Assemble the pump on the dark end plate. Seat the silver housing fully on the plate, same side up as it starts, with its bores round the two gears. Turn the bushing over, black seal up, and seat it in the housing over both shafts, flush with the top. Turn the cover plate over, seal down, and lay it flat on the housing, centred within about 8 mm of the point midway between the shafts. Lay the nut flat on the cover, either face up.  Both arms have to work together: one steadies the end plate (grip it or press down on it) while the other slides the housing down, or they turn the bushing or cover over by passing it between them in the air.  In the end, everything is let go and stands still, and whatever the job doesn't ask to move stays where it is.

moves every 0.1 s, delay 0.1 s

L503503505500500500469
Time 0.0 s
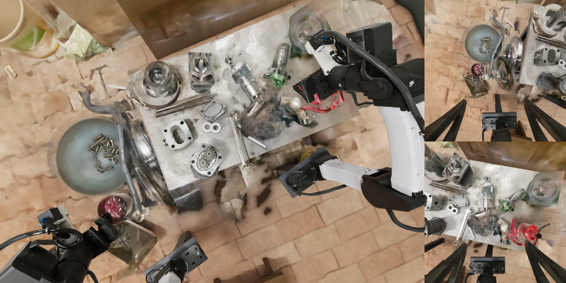C583 R565650313474588541583499555092 L420652215478590539584497554092

L506505510500501500469
L515514526500501500486
L522520540
L530528550500499500500
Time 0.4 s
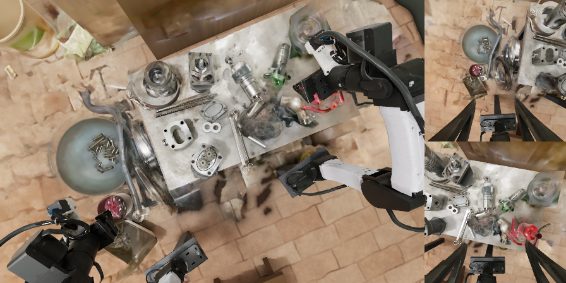C583 R565650313474588541583499555092 L422654219480590539586497551061

L531533555500498500500
L531537557499496499500
L531539557499496500500
L531539557499496500500
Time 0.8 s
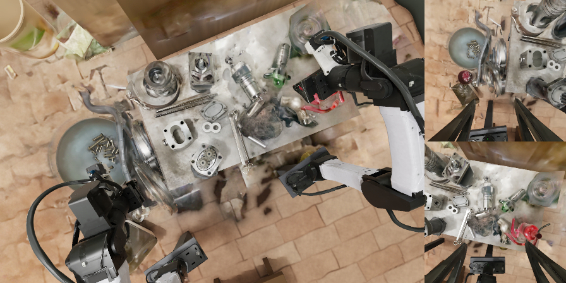C583 R565650313474588541583499555092 L436666242483590541589496545061

L531539557499496501500
L531540557499497501500
L531540557
L528538555502498502500
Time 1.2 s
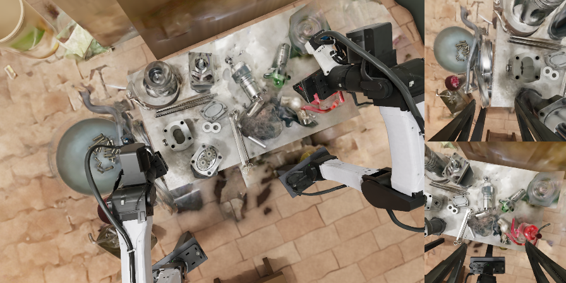C583 R565650313474588541583499555092 L449682261484591538590498543061

L525534555504498502500
L517526542504498502500
L510520531504497502500
L504506520504497502500
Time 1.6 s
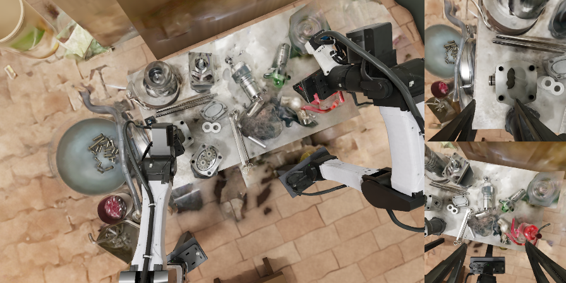C583 R565650313474588541583499555092 L457696274484591537591499542061

L501497514504498502500
L500492511504499501500
L500491511504499501500
L500491511504499501500
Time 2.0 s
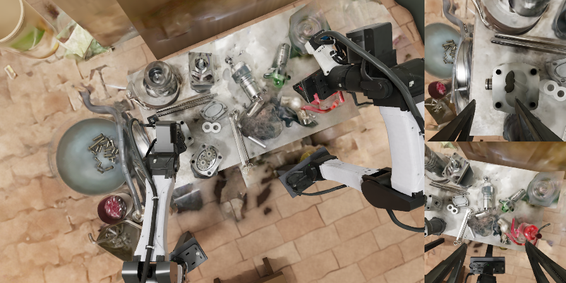C583 R565650313474588541583499555092 L458700276483591537590499544061

L500491511504499501500
L500494508503500501500
L501497505
L501499502
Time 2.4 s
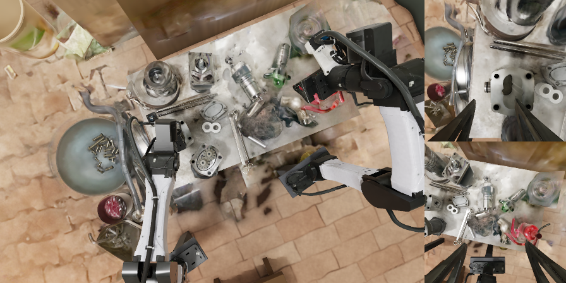C583 R565650313474588541583499555092 L458698279483590539590498544061

hold
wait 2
L499502502
L498505503
L498513505
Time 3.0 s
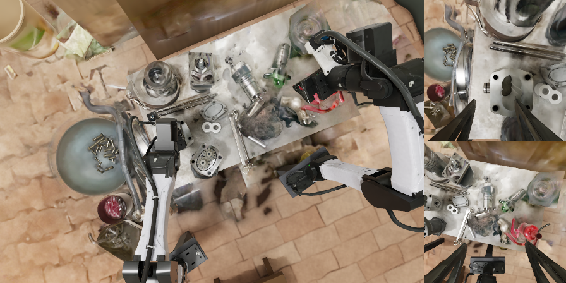C583 R565650313474588541583499555092 L458698279482590540590498544061

L497520506
L497525503
L497529498
L497527493497500501500
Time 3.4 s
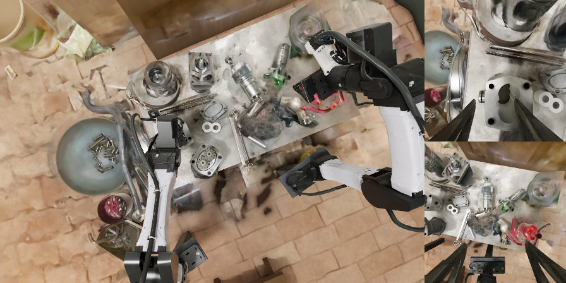C583 R565650313474588541583499555092 L458701284482589543590497544061

L497525489495500501500
L497520488495500501500
L497515490496500500500
L498513490496500500500
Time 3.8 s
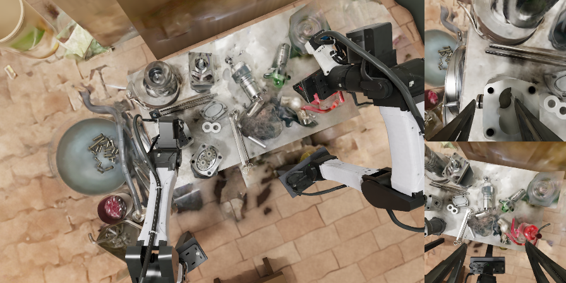C583 R565650313474588541583499555092 L458705284482588544590497544061

L498513490496500500500
L498513490496500500500
L498513490496500500500
L498509492496500500500
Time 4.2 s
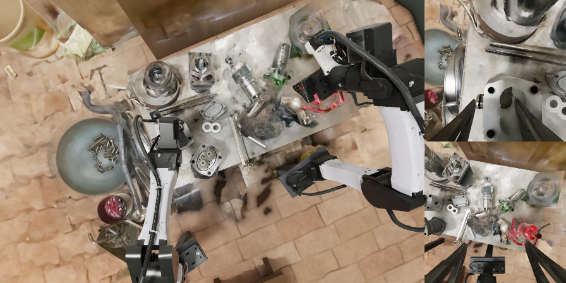C583 R565650313474588541583499555092 L458706284482588543590497544061

L498505495
L499503497
L499502497
L500502497
L500502498
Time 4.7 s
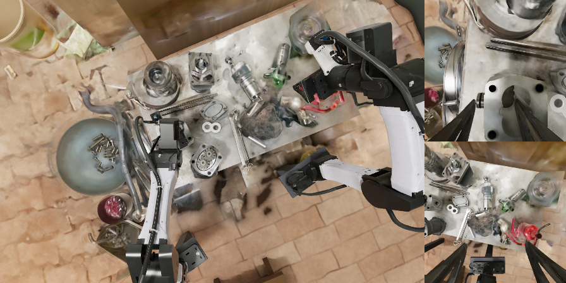C583 R565650313474588541583499555092 L458708283482589541590498544061

hold
hold
hold
hold
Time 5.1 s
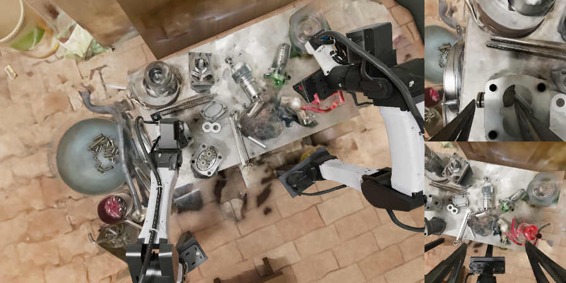C583 R565650313474588541583499555092 L458709282482590540590499544061

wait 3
L500500500501500500460
L500500500501500500460
L500499500501500500460
L501497501501500499474
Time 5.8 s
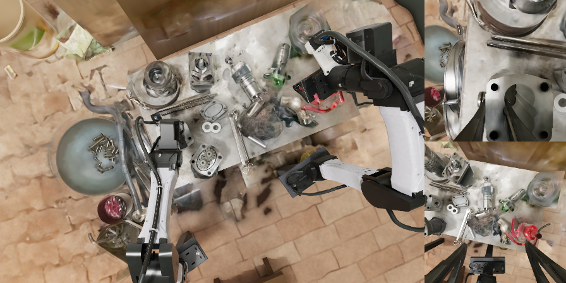C583 R565650313474588541583499555092 L457709282481590540590500544026

L501490505503500499474
L501483509506500499474
L500468513509500499490
L500453517512500500490
L498438516513502501490
L496422516515504501490
L492406514519509503490
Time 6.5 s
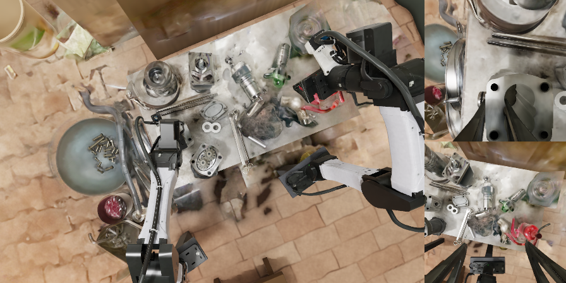C583 R565650313474588541583499555092 L457709280482591537591501542027

L487391513523514505490
L483377507527520508490
L482369502530525509490
L486373493529529510490
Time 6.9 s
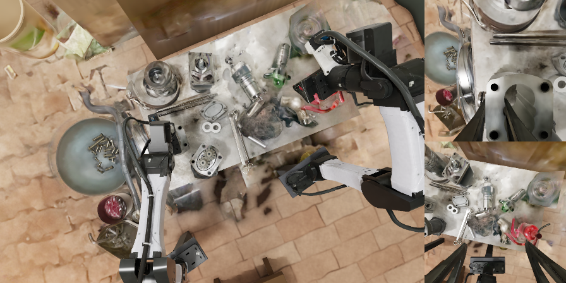C583 R565650313474588541583499555092 L453699277485591539596503529027

L490387481525532512490
L499406470519535512490
L505419465515537512490
L513426463513538509490
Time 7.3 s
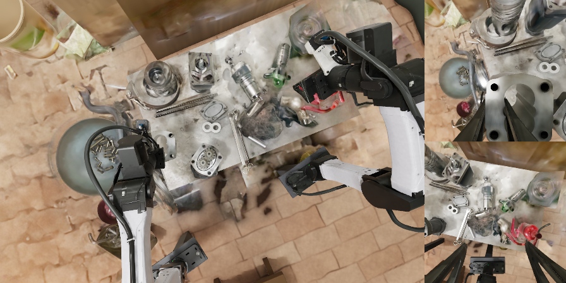C583 R565650313474588541583499555092 L448679271490585552599508506027

L519428463513538507490
L531431463511537504490
L540434464510535501490
L547436473510530497490
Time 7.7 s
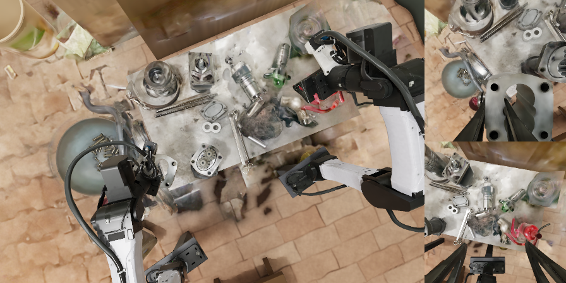C583 R565650313474588541583499555092 L450674254503590543595511471027

L550436482511526494490
L550440491512519492490
L547448495511514490490
L536456501511508491490
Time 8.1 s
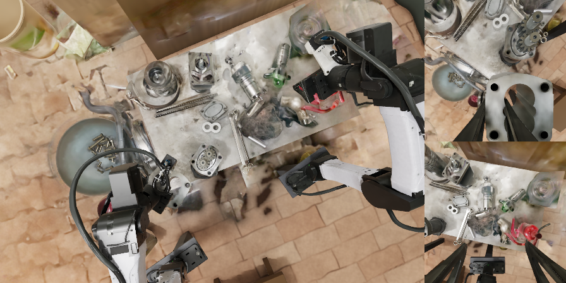C583 R565650313474588541583499555092 L463669243517594529584501446027

L527461504511505492490
L519464507511502493490
L515466507511501493490
L514466506511501493490
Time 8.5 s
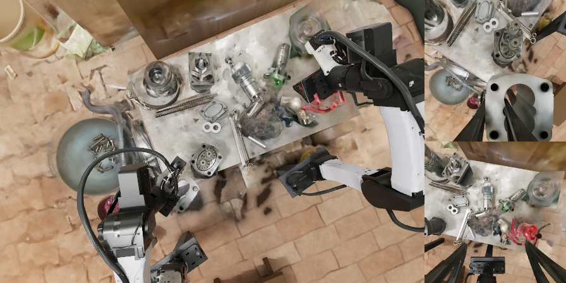C583 R565650313474588541583499555092 L468667242520594527582499442027

L514466506512501493490
L514465506512501493490
L514465506512501493490
L513468505511501493490
